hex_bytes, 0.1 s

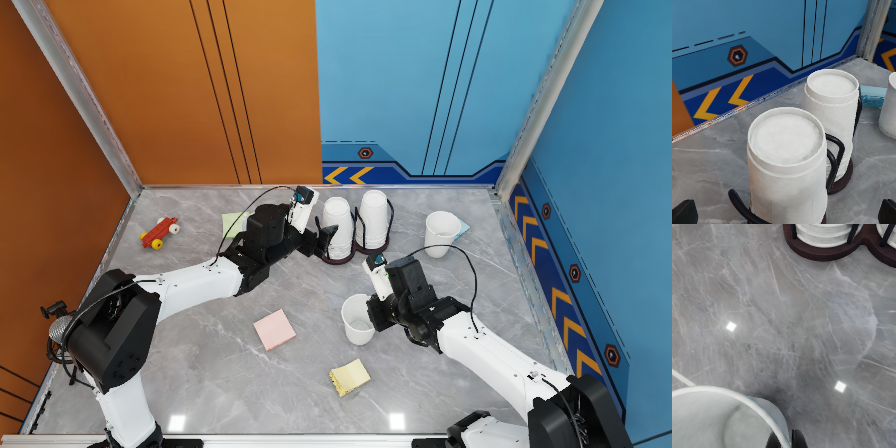R 81 769 413, -38 76 53, 87 10 48, 7. L -44 681 581, 58 30 76, 79 1 -61, 92. Camera 878, 0 77 64, 100 0 0

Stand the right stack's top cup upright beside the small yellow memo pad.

800800800800800800FFF7FD7FD7FE800800800004
